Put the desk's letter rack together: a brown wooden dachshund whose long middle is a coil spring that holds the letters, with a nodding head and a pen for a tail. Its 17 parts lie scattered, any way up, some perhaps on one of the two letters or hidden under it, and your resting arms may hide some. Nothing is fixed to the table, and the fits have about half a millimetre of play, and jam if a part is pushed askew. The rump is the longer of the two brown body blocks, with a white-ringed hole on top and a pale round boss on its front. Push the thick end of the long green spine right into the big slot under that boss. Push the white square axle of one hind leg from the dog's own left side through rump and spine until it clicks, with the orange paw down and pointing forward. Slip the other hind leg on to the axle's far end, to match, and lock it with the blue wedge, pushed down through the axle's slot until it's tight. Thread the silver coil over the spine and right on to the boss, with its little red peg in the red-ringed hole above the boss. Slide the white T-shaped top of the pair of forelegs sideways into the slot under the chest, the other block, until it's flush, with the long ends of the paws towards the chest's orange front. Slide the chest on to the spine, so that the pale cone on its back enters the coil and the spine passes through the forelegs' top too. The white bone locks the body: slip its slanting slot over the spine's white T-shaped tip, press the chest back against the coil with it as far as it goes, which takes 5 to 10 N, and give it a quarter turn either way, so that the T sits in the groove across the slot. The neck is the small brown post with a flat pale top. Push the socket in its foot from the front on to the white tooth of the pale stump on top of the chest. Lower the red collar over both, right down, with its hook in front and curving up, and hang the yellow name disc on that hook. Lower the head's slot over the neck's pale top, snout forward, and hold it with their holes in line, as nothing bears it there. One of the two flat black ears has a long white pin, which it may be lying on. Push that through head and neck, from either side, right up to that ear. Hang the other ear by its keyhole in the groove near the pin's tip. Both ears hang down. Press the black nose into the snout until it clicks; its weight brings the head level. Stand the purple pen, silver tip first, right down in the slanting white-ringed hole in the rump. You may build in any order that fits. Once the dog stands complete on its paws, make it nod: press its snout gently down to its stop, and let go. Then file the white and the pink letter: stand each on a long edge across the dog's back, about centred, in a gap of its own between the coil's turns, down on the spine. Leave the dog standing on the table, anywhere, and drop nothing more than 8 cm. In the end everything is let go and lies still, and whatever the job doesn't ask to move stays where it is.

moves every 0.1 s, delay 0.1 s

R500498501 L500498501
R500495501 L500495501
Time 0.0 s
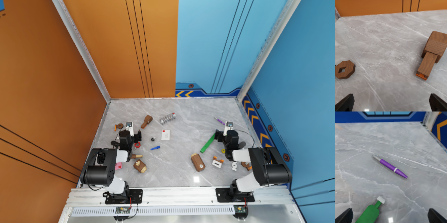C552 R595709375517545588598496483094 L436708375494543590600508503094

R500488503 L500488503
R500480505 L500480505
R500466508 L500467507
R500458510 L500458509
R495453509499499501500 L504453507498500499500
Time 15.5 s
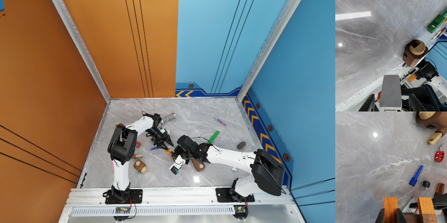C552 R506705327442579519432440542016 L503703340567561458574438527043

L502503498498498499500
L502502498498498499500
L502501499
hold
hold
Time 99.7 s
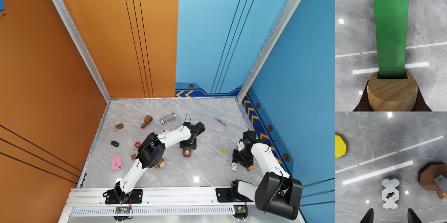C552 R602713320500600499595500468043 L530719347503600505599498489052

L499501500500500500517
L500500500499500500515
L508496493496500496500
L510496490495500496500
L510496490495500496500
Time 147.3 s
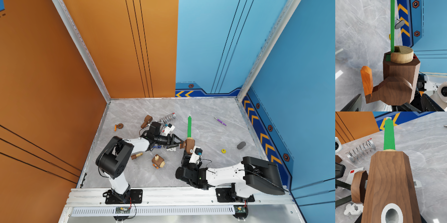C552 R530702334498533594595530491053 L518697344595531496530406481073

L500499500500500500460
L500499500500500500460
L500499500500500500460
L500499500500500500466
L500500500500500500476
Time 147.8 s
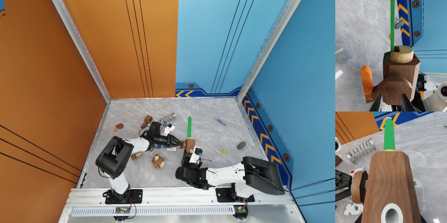C552 R530702334498533594595530491053 L518697344595531496530406481004

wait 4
R496499500500499501490 L500500499
R492497500500498503490 L499500498
R492497500500498503490 L505501497
R493498500500498503490 L510503496
R494499499 L512504496
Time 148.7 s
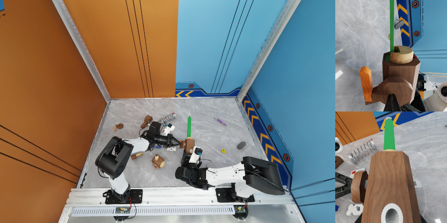C552 R529701335497533594594532492053 L519696344595531495529406481000

R495500499 L511506498
R495500499 L510508500
R494500499 L509509501498498502500
R493499499 L510511501498498502500
R493499499499498502490 L510512501498498502500
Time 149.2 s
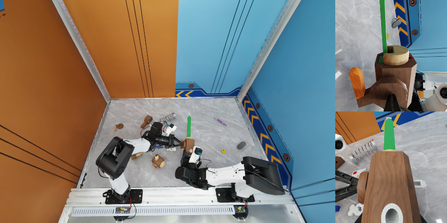C552 R529701335497533594594533492053 L521695343595530494528406480000

R494500499 L509512503498498502500
R494499499499498502490 L508511503498498502500
R496500499499499501490 L506510504499498502500
R499501499500500500490 L505509505499497502500
R501502500 L505509506499497502500
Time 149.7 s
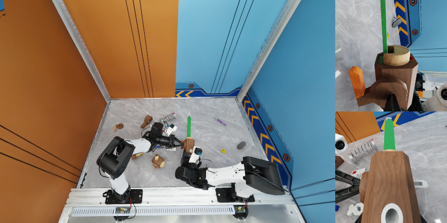C552 R529701335497533594595531492053 L522696342595529494528406480000

R502503500500500498490 L504509507499497502500
R502503500 L504509506499497502500
R502503500 L504509506499497502500
R502503500 L504509506499497502500
R502502500 L504509506499497502500
R502503500 L504509506499497502500
R502502499 L504508506499497502500
L504506504
L503503502
L502500501
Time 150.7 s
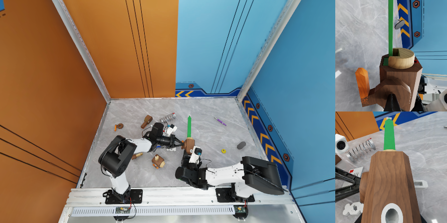C552 R530702335498533594596528492053 L522698344595531496530406483000

R498498500
R498498500
R498498500
R498498500
R498498500
R498499500
R498499500
R498499500
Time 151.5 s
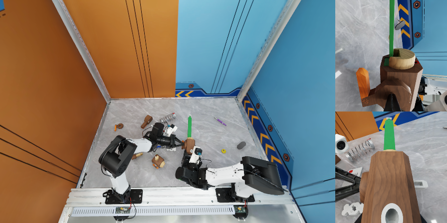C552 R531702335499533594596528491053 L523698344595531496530406483000

R498499500
R498499500
R498499499500499498490 L498499501500500500514
R498500499500497494490 L495499501500500500505
R494499497501493487490 L487497501
R491499496502489481490 L478496501
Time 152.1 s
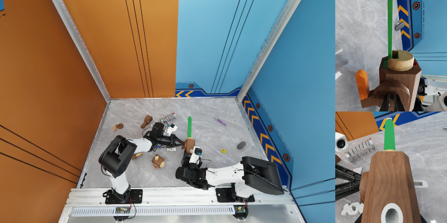C552 R530702335499532595596526492053 L523698345595531497530406482004

R488499494503486474490 L467490500500501501505
R487499493504484470490 L459485498500502500505
R490500493505483466490 L449477496500503500505
R496503494505484462490 L443473493499504500505
R499505495506485460490 L438479499497501504505
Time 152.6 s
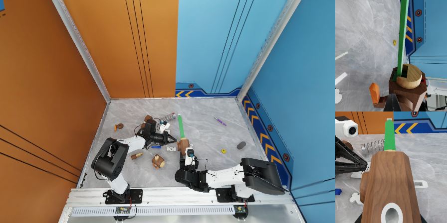C552 R524699332488528595599503511053 L509695349594535502534408482000

R498503495507486460490 L436487502495498508505
R497502495508486461490 L434500502491495514517
R498502495509486461490 L432509500488494518517
R498502495510487461490 L432514506487493523527
R498501495510487462490 L432517513486493526518
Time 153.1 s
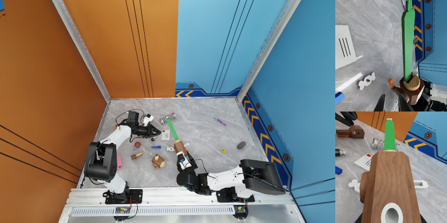C552 R520697329480524595588461528053 L484689360586549513550415486022

R497499495511488463490 L433518519486495528527
R498499495511489463490 L434517521486496528518
R499499495512489463490 L433517521486496528527
R499499495513489463490 L432517519486496527518
R499498495513490464490 L430517517486496527526
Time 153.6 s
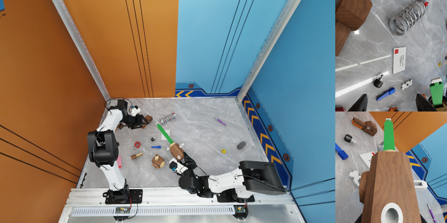C552 R517695326473519594559426532053 L458693378562577518578438498065

R498497495514490465490 L429518516486495526517
R497496495514490466490 L427519512486495526509
R498497495514490466490 L426520508485495526500
R498497494515491465490 L423522502484495527500
R498496494515491466490 L422523497484495527500
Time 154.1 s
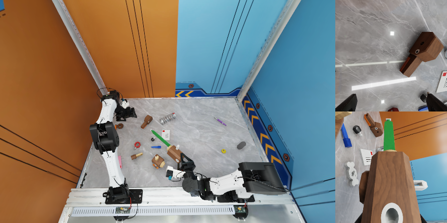C552 R515692322467513594517403520053 L427699396525595517596473509087

R498496494516491467490 L430524488483495523500
R498496494516491467490 L438525482483496520500
R498497495514492470490 L459525478486497513500
R497498495512493473490 L477525478488499507500
R498501497509495480490 L491520480491500502500
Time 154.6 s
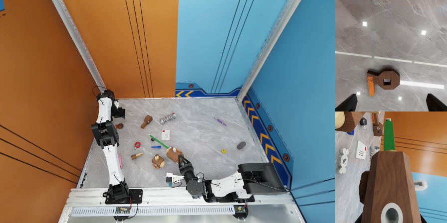C552 R515688320463508592481402500053 L406708397499600506599500515087

R499502498507495485490 L496514484493500499500
R499504499504496490490 L498509486495500498500
R499506500502497493490 L499505487496499497500
R498507500500497495490 L500504486495499497500
R498508500499497497490 L500501486495499497500
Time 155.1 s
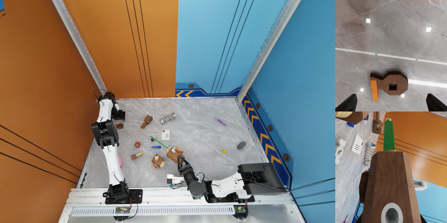C552 R515687319462505593470405494053 L406711396497600505599502515087

R497509500499497497490 L500500485495499497500
R497509500499497497490 L500500486495499497500
R497508500499497497490 L500500486495499497500
R497506499499497498490 L500500488496499498500
R498504499 L501500491497500498500
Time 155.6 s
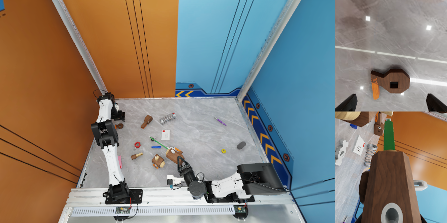C552 R514688319460507591469405493053 L405712394498600502599501516087

R499503500 L502498495
L502495500
L502495502
L501495503
L501495503
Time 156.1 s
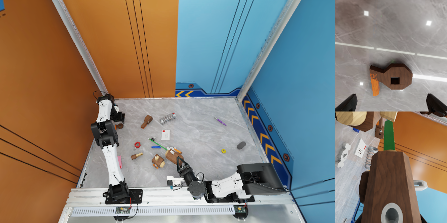C552 R514689318459507591468406493053 L405713392500600499599501515087

L500495503
L500495503
L500495503
L500496502
L500497502
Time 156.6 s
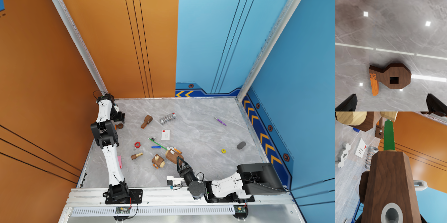C552 R514689319459508591468405493053 L405712393500600500599500515087

hold
hold
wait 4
L500505500
L500509500
L499515500
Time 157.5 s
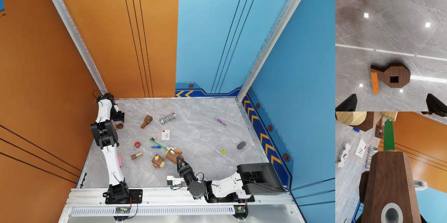C552 R514689319459508591468405493053 L405711393500600501599500515087

L499521499
L499522499
L499519500
L499516502
L499514502
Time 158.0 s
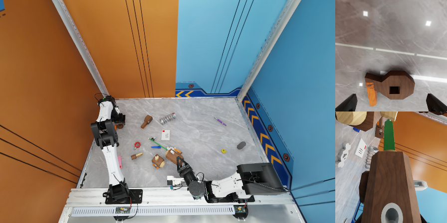C552 R514689319459508591468405493053 L405718392500600499599500515087

L499512502
L499510501
L499508501
L499506500
L499505499
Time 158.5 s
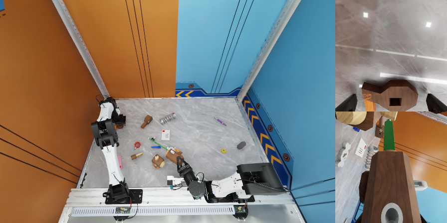C552 R514689319459507591468405493053 L405720393500600501599500515087

L500505498
L500505498
L500503498
L499501499501500500460
L499501499500500500460
